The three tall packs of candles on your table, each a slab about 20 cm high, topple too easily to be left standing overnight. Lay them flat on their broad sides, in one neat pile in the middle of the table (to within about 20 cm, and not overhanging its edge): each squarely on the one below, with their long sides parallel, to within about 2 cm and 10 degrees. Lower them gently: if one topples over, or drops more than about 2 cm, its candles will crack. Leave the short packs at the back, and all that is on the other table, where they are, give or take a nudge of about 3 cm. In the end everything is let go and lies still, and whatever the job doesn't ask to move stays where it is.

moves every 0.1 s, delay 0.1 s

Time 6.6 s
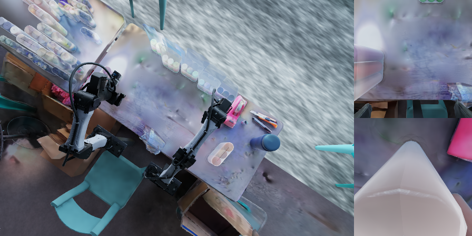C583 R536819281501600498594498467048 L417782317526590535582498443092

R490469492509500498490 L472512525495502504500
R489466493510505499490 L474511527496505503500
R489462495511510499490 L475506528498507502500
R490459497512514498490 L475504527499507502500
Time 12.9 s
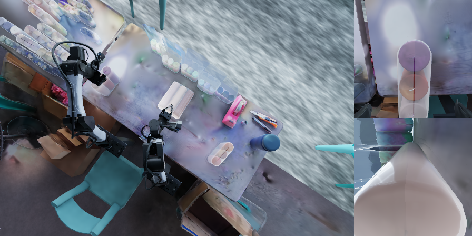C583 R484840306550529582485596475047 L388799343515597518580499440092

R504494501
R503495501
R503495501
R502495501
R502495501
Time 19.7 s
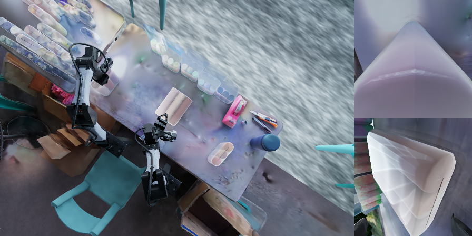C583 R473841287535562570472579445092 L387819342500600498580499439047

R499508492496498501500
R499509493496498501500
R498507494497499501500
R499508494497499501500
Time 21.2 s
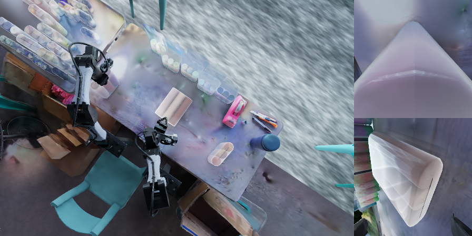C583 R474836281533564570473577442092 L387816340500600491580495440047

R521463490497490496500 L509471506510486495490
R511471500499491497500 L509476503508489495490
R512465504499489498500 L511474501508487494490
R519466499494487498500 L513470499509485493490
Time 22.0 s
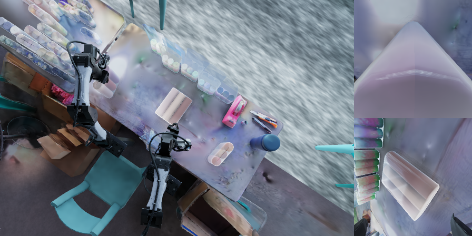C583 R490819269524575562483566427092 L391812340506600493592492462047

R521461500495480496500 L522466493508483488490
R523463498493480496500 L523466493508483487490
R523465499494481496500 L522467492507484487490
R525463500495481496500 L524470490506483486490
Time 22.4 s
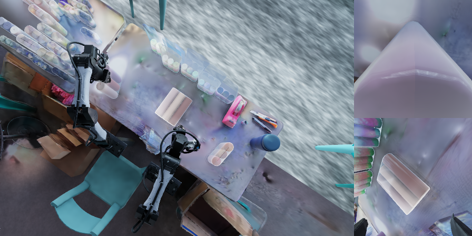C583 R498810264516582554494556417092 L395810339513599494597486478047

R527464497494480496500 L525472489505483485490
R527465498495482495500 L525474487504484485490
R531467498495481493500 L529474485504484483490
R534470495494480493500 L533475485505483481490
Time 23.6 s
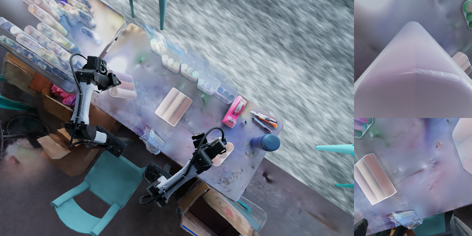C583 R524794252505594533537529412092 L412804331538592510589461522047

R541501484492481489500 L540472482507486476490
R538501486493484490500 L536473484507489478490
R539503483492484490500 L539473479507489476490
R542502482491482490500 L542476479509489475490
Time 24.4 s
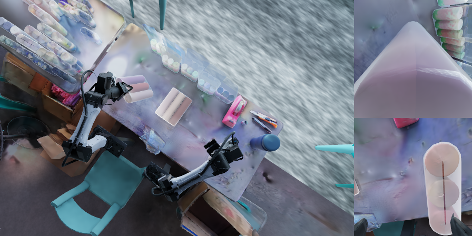C583 R543797243511597521566509425092 L430805323553578533569438537047

R526502488494490494500 L533476482509489479490
R515500494496494496500 L536478484512486478490
R511498497498497497500 L527476489511488482490
R511498498 L525479489510488483490
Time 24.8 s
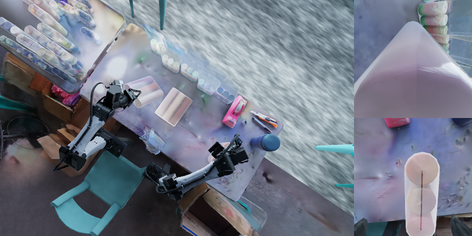C583 R549798240513598517573502432092 L442807316560568543556427538047

R510499498 L526481493513487483490
R510500498 L529481494516486483490
R508501498 L530481492515486482490
R506500498 L529480494516484482490
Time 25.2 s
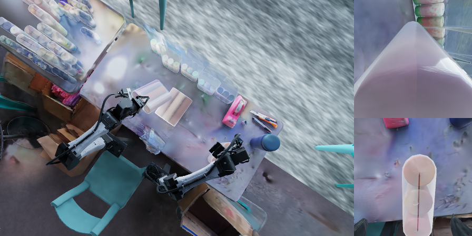C583 R550798239514598517574501433092 L453812310562560551547420537047

R503499499 L529480497517482482490
L528484500516481483490
L525489501514481485490
L520490502512482486490
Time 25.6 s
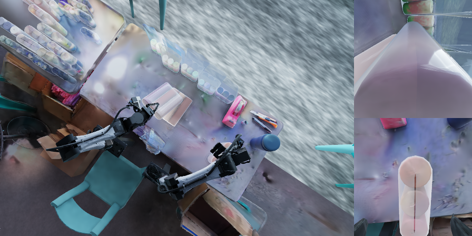C583 R551798239515598516574500432092 L466815302565546561536411529047

L511483507511483487490
L508479508510485488490
L508476509509487488490
L509476508509489488490
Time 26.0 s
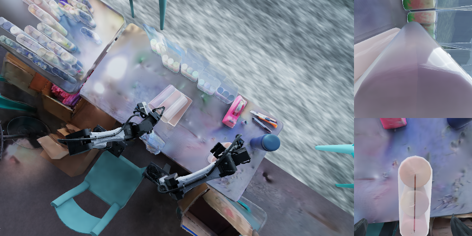C583 R551798239515598516574500432092 L473821299562541567532409527047

L509475507508491489490
L508472507507491489490
L507470508507492489490
L508471508507492489490
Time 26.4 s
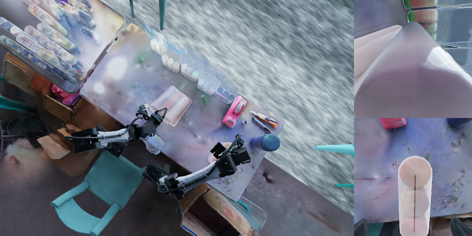C583 R551798239515598516574500432092 L476824298561539569530408526047

L509471508507493489490
L510472507506494490490
L511472507506494490490
L509471507506495491490
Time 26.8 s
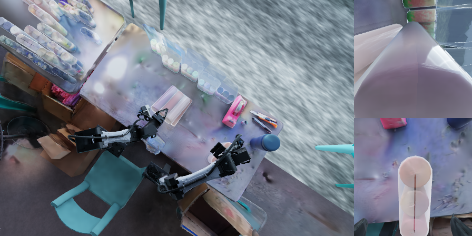C583 R551798239515598516574500432092 L477825298560537571528407525047

L508471507506495491490
L506470507506495491490
L506470508506495491490
L506470508505495492490
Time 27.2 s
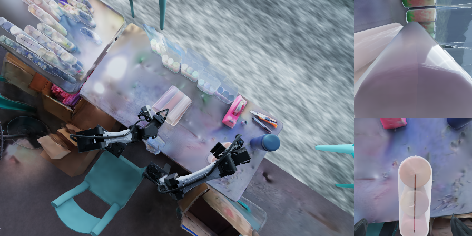C583 R551798239515598516574500432092 L478825297560536571527407524047

L505470508505496492490
L505470508505496492490
L504473507505496492490
L503476506504497493490
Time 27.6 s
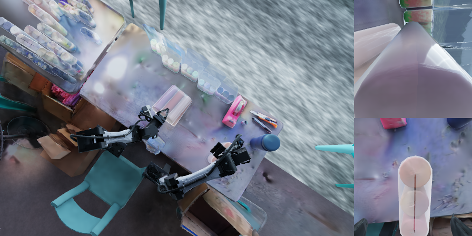C583 R551798239515598516574500432092 L479823298560533573525406523047

L501484504502498496490
L499492501
L499495500
L500495499
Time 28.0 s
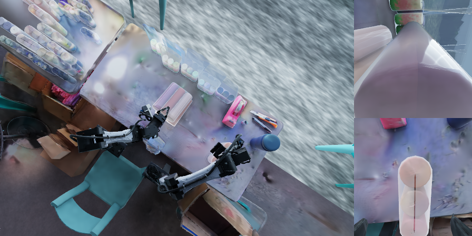C583 R551798239515598516574500432092 L480819299559529575521404521047

L500495499
L500497499
hold
hold
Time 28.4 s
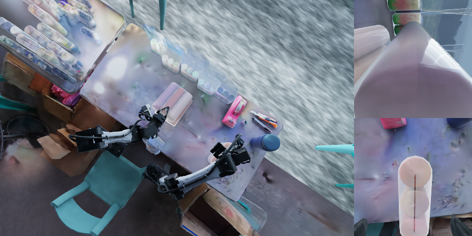C583 R551798239515598516574500432092 L479818299559528575519404521047

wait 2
L504509498
L507515498
L508521497
L506530497499500504490
L502533497499500505490
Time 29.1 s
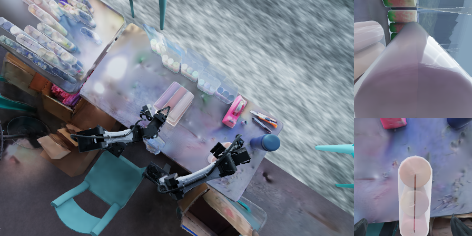C583 R551798239515598516574500432092 L481817299561525575515403520047

L500529498499499505490
L497527499499499504490
L495526499499499505490
L495527498499499505490
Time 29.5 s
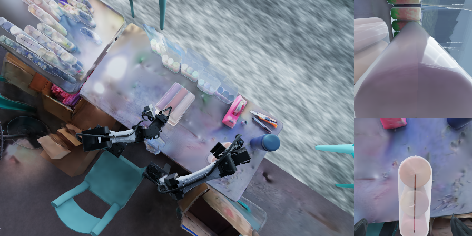C583 R551798239515598516574500432092 L483820299561525575515403520047

L493530498498499506490
L493532498498499506490
L492531498498499507490
L492528498498499506490
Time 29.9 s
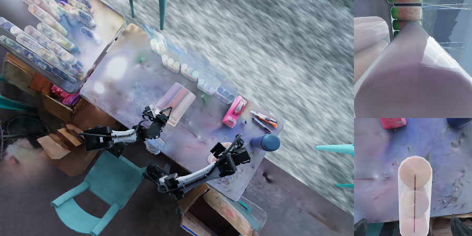C583 R551798239515598516574500432092 L484821299561524575514403520047

L491527497498500506490
L491526498498499506490
L491527497498499506490
L491527497498500507490
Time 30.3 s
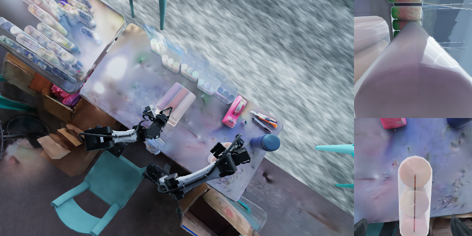C583 R551798239515598516574500432092 L484822299561524576514403520047

L491525498498500506490
L494516499499500504490
L498507499
hold
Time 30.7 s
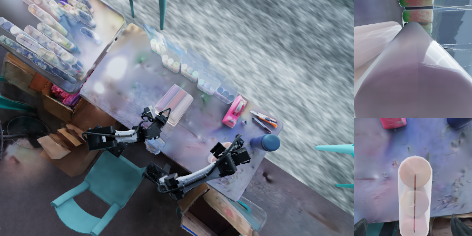C583 R551798239515598516574500432092 L482828299559529575519404521047

hold
hold
hold
R500506500499500501500 L499504500499500502540
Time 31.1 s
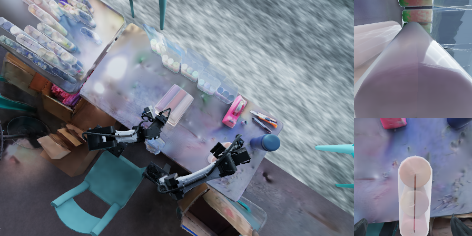C583 R551798239515598516574500432092 L482828299560528575519404521047

R500511499497500503500 L499507500497500503540
R500516499496500504500 L500512501492500507535
R500521499494500506500 L502515501488501511506
R500524499493501507500 L504512502484501512500
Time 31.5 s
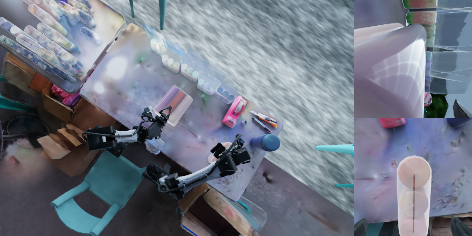C583 R552799239514598515574500432092 L481830299557534575523406525091

R499525499493501507500 L507509502480502511500
R497524499493501507500 L507508503478502510500
R495523498493500507500 L506508502477502509500
R494525499493500508500 L501505494483503505500
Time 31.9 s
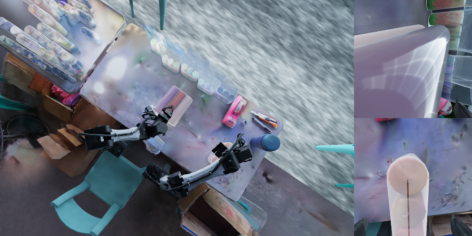C583 R553803238511599510573499431092 L482834299548556568539417540092

R493526500493500508500 L495503486489504501500
R492528500494500508500 L488503480493506501500
R491527500494499508500 L482505478494506502500
R493522501495499506500 L481513480495506505500
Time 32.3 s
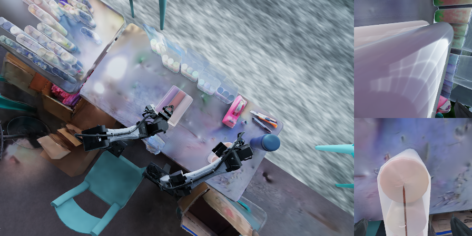C583 R553808237506600506572499431092 L482832298550559563537419546092

R494521502496499505500 L481517480495506507500
R495520502496499505500 L481517482495505507500
R494520502496499505500 L481514482495505506500
R494519502496499505500 L483514485496504506500
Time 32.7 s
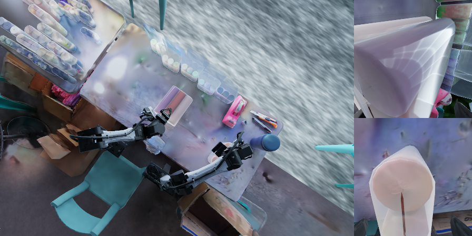C583 R553811237504600504572500431092 L479831294552560561539420545092

R494518502496499505500 L483513487496504507500
R494519502496499504500 L483513488496503507500
R494519502496499504500 L483511488496503506500
R494519502496499505500 L483511488497503506500
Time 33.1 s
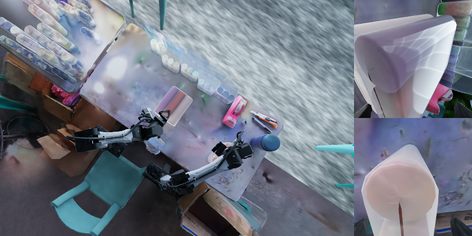C583 R553813237503600502572499431092 L477829291554559560539419545092

R494518502497500505500 L482521488496503509500
R494516502497500504500 L481530490495503512500
R494514502497499504500 L481534491495503513500
R494512502498499504500 L481534492495503513500
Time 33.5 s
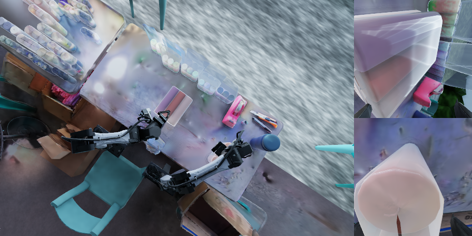C583 R553815237502600501572500431092 L478825290558556560535417543092

R494512502498499503500 L482534492495503513500
R494511502498499503500 L482533492495503513500
R494511502498499504500 L487527493495502510500
R495509502498499503500 L493518494496502506500
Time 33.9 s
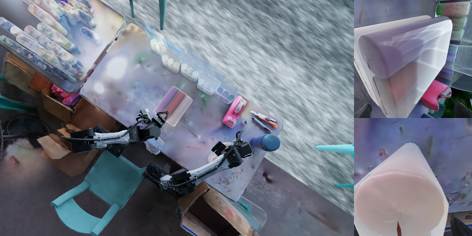C583 R553816237501600500572500431092 L474829290554560559541420544092

R497507500 L497512496497502503500
R497504500 L498509497498501503500
R499501499 L499507499
L500503500
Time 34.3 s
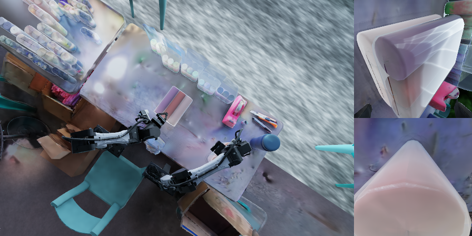C583 R552818238499600499573500431092 L473832288552564556545423546092

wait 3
L501498501
L501498501
L501498501
L501498501
L501498501
L501498501
L501498501
L501498501
L501498501
L501498501
L501498501
R500499500500500500460 L501498501
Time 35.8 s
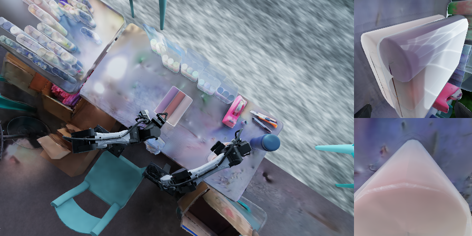C583 R552818237498600499573500431092 L473833288552565556545424546092

R500499500500500500460 L501498501
R500499500500500500460
R500500500500500500460 L501498500
R500499501501500500460
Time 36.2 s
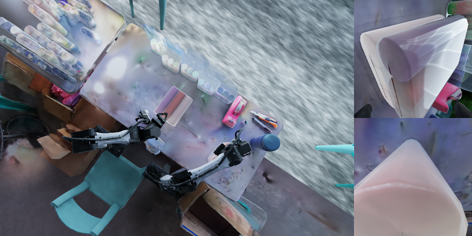C583 R552818237499600498573499431047 L473833288552565556545424546092

R500499501501500500460
R500499501501500500460
R500484501 L490480503502501498500
R500467501 L480461506503502496500
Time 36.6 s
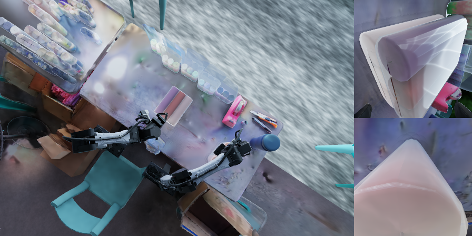C583 R552818237499600498573500431047 L472833288551565556546424546092

R500463504503505498490 L475450510504502494500
R502462509507510493490 L473454514503502495500
R503462513511514490490 L474467514502503498500
R498461514512516491490 L474473516500502499500
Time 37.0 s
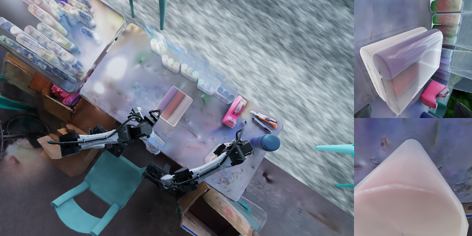C583 R550815237492600495569502428047 L463820292553562559543421545092

R495457515513517491490 L474475517499502500500
R494453515514518491490 L474477518498502500500
R491450516515518491490 L474478518498502500500
R489447516516517491490 L474478517498503500500
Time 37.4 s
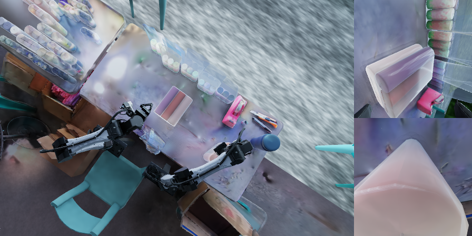C583 R549815239491600500556505418047 L452813299548564560542423548092

R488446517517517492490 L474479517498503500500
R486447518518517493490 L475479517498503499500
R486449518519517494490 L475479517498504499500
R486450519519516494490 L475479516498504500500
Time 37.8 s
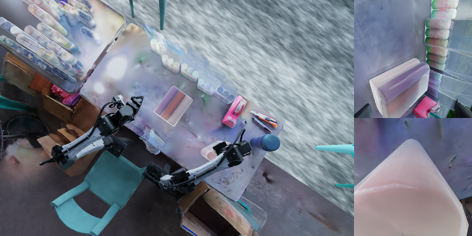C583 R546810241490599508542511410047 L441808308543567560541426553092

R483451520519516495490 L476478516498505500500
R481453520520516496490 L476478516499505500500
R478455521520515497490 L477479517499505500500
R477456522521515497490 L477482517498505500500
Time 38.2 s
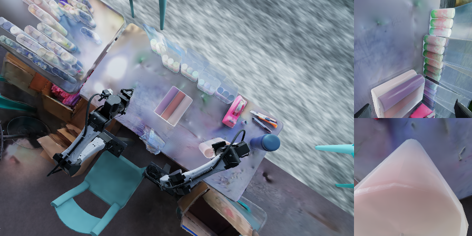C583 R543805244491598517526519405047 L429801315539570560539429558092

R476455524522514497490 L477482518498505500500
R475454525523514497490 L477481518499505500500
R471451528526516497490 L489486510500507499500
R469449531528517498490 L500491503502508498500
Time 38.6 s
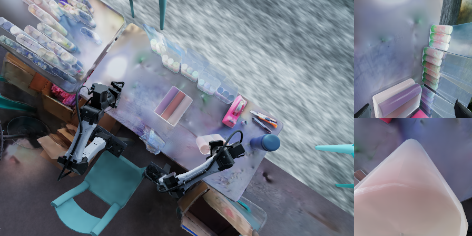C583 R538802249494596527512527405047 L419796323535573558538432562092

R465447533530518499490 L506496498501507498500
R463446534531519500490 L504497498501505498500
R460451535532518499490 L503497498501504499500
R458455535533517498490 L503497498501503499500
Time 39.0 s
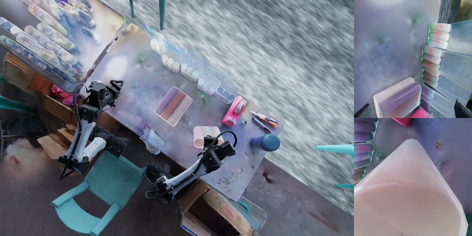C583 R531797256504590543495543410047 L419795323537573557540432561092

R456459534533516497490 L502497499501503499500
R456461533533516497490 L501497499
R458461531532517496490 L501497499
R463461528531518495490 L501498499
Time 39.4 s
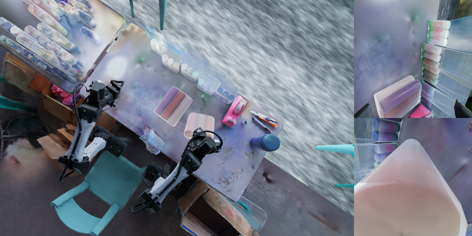C583 R518797267516578561484563424047 L419795323539572556542431559092

R468464525529518494490 L500499500
R473467524528518492490
R482466519525517492490
R485465518525517490490
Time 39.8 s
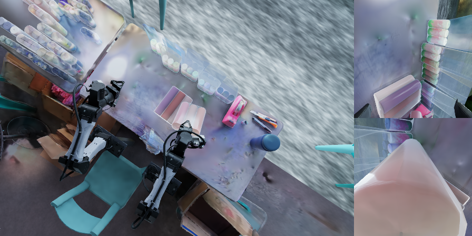C583 R503801277525566571479575437047 L419795323540572556542431559092

R487463520527518488490
R488461521528519487490
R488464520527518489490
R491466521526519490490
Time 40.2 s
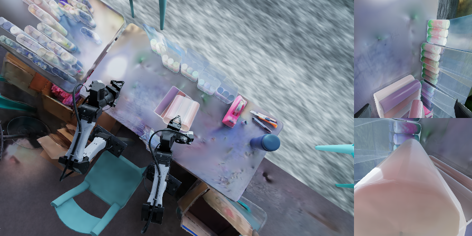C583 R492807285534555576481584449047 L419795323540572557542431559092

R494469520524519491490
R501466513521517493490
R505465510519515494490
R506465509517514495490
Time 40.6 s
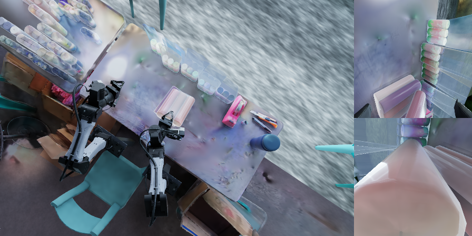C583 R484811291542544579484590459047 L419795323540572557542431559092

R503466510516512496490
R502467509515510497490
R502467509515509497490
R503467508514508497490
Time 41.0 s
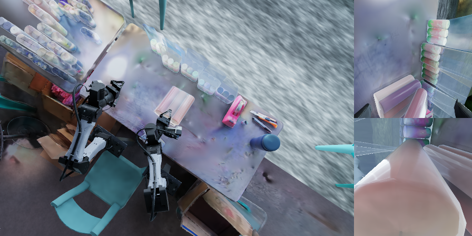C583 R482812294547540579484592463047 L419795323540572557542431559092

R503468507513507497490
R503468507513507498490
R502469507512506498490
R501470507512506498490
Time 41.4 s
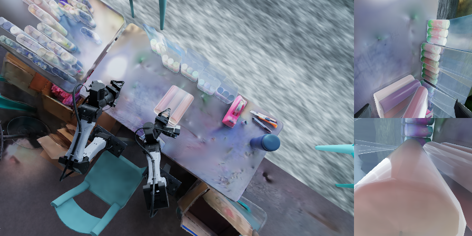C583 R481813296548537579485593465047 L419795323540572557542431559092

R502469506512505498490
R503469505511505498490
R505468504510505498490
R505468504510505498490
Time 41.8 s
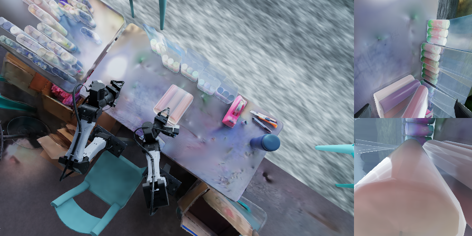C583 R480814296549536579485593467047 L419795323540572557542431559092

R505468504511505498490
R505468504511505498490
R505469503510505498490
R506471502509505499490
R506474502508504499490
